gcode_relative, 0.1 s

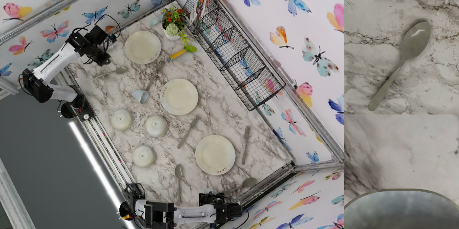R 305 -457 77, 13 23 -97, -85 53 1, 69. L 238 362 189, 24 5 -97, 21 -98 0, 42. Camera 197 -303 1445, 13 20 -97, 84 -54 0

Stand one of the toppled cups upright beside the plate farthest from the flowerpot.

T1 G91 G1 X0.1 Y0.8 Z-0.3 A0.1 B0.1 C0.0 S63.1
T2 G91 G1 X0.0 Y0.0 Z0.0 A0.0 B0.0 C0.0 S43.6
